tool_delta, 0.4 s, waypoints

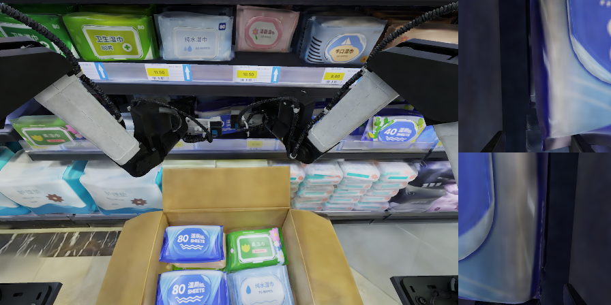R 80 338 567, -40 6 92, -3 -100 5, 50. L -99 332 528, 32 5 95, -2 100 -5, 51. Camera 431, 0 70 72, 100 -1 0

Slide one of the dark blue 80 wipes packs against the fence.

R512505492500505500499 L507493492500504500499
